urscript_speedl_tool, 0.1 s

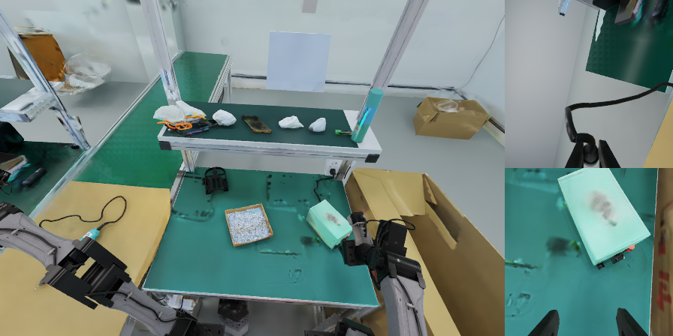R 328 692 323, -8 80 60, 99 1 11, 50. L -751 516 337, -89 29 36, 37 91 20, 14. Camera 858, 2 72 69, 100 -3 0

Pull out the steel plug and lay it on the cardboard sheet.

speedl(in_tool([0.000, 0.000, 0.000, 0.00, 0.00, 0.00]), a=5) # right
rq_move(117) # right
speedl(in_tool([-0.038, 0.135, 0.053, -0.26, -0.09, 0.15]), a=5) # left
rq_move(255) # left
